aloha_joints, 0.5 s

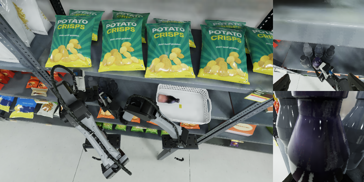R joints 67 142 66 69 23 2, 281 270 38, 71 69 -13, 70 -72 1, 57. L joints 41 40 66 -68 34 25, 191 271 322, 84 -2 -55, -1 -100 2, 93. Camera -182 32 928, 50 0 -86, 1 -100 0
[0.716, 0.704, 1.156, -1.181, 0.600, 0.436, 1.00, 1.174, 2.479, 1.145, 1.199, 0.403, 0.038, 0.61]

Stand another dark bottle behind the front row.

[0.716, 0.704, 1.156, -1.181, 0.600, 0.436, 1.00, 1.160, 2.487, 1.140, 1.232, 0.373, 0.033, 0.42]
